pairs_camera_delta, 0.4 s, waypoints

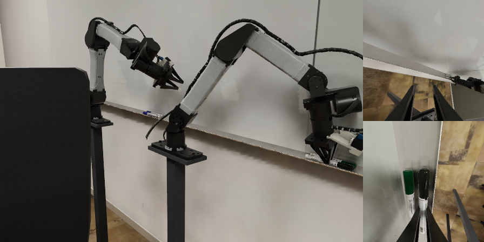R 431 112 919, 30 89 36, -72 45 -52, 13. L -13 -147 1254, 84 44 31, 53 -57 -62, 36. Camera 330, 0 -98 -22

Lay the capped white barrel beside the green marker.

R: position x=+8 y=+3 z=-3 rotation rx=-0.1 ry=+0.1 rz=-0.4 grip=-13 | L: rotation rx=+0.0 ry=+0.1 rz=+0.2 grip=-1
